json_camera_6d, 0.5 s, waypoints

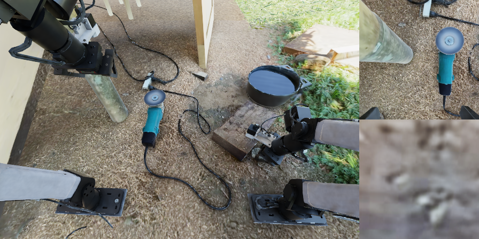R 320 135 600, -20 42 88, 66 -61 44, 52. L -230 -131 425, 4 16 99, 100 4 -5, 92. Camera 586, -2 -61 -79
{"right": {"position": [0.320, 0.135, 0.600], "rotation": [-0.725, -0.671, 0.155, 0.658, -0.610, 0.441], "gripper": 0.052}, "left": {"position": [-0.230, -0.131, 0.425], "rotation": [0.044, -0.986, 0.162, 0.998, 0.037, -0.048], "gripper": 0.092}}

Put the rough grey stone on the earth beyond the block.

{"right": {"position": [0.322, 0.118, 0.534], "rotation": [-0.721, -0.670, 0.177, 0.655, -0.574, 0.492], "gripper": 0.041}, "left": {"position": [-0.230, -0.131, 0.425], "rotation": [0.044, -0.986, 0.162, 0.998, 0.036, -0.048], "gripper": 0.092}}
